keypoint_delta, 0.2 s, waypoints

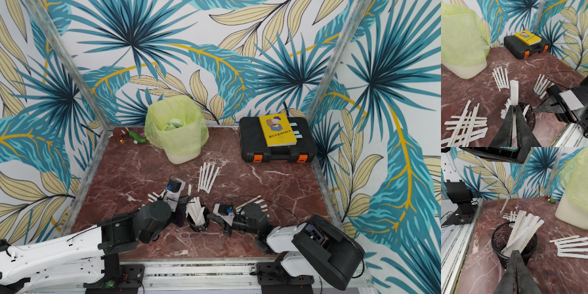R -31 772 269, -94 22 26, 26 -3 97, 0. L -108 658 292, 49 46 74, 86 -9 -51, 7. Camera 877, 1 79 62, 100 -1 0

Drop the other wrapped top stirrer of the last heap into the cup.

R501508498503512497503513497 L514521484512446514526443509
